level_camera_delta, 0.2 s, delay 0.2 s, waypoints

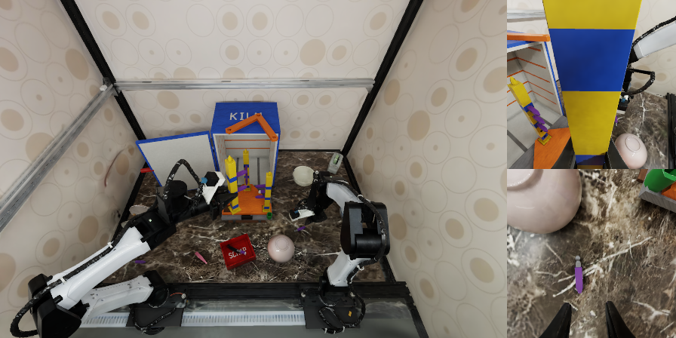R 218 838 421, -32 95 -6, -33 -5 94, 31. L -70 573 380, 84 19 51, 52 0 -86, 22. Camera 907, 0 77 64, 100 0 0

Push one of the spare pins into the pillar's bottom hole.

R501503487494500501501 L500492501501500498478
